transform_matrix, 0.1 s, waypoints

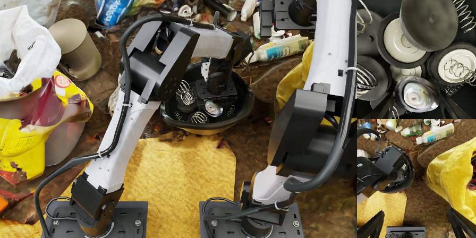R 272 -218 362, 47 -1 -88, 1 -100 1, 92. L 353 -102 47, 9 3 -100, 20 -98 -2, 64. Camera -250 -2 754, 62 0 -79, 0 -100 1
right matrix: 0.884 0.010 0.468 0.272 0.015 -1.000 -0.007 -0.218 0.468 0.013 -0.884 0.362; gripper: 0.092
left matrix: 0.976 0.199 0.090 0.353 0.197 -0.980 0.034 -0.102 0.095 -0.015 -0.995 0.047; gripper: 0.064

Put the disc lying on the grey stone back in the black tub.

right matrix: 0.883 0.010 0.469 0.272 0.015 -1.000 -0.007 -0.217 0.469 0.013 -0.883 0.362
left matrix: 0.978 0.191 0.086 0.353 0.189 -0.982 0.028 -0.104 0.089 -0.011 -0.996 0.048; gripper: 0.051
